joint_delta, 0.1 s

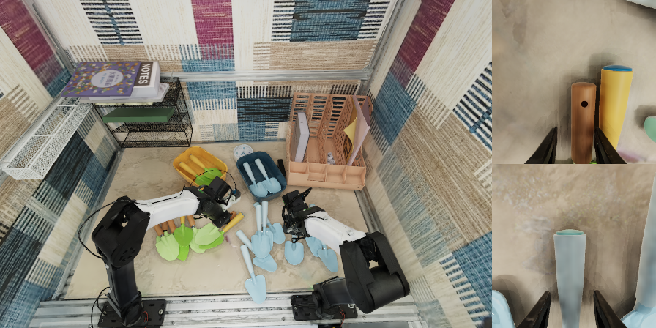R joints 18 80 37 -30 11 28, 262 -254 23, 32 -9 -94, -21 -98 2, 42. L joints -41 110 72 -33 3 9, 309 25 27, 19 -25 -95, -76 -65 2, 37. Camera -120 -60 882, 64 -1 -77, -3 -100 -1

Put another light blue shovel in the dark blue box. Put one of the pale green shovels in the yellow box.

R490531496536486488485 L493530497532486491495
